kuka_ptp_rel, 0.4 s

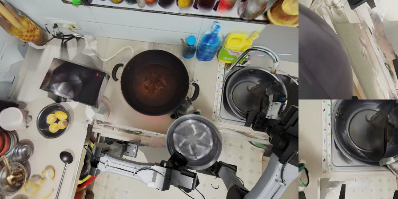R joints -14 77 99 -83 -6 -12, 279 -329 313, 50 -1 -87, 0 -100 1, 92. L joints -91 90 87 -71 -14 28, 33 -54 205, 23 -28 -93, -85 41 -34, 11. Camera 131 29 1042, 17 13 -98, 20 -97 -10

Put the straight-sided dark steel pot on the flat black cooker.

L: PTP_REL {A1 0.31, A2 -3.47, A3 4.65, A4 -6.62, A5 -3.35, A6 -1.70}
L: GRIP(0.0)
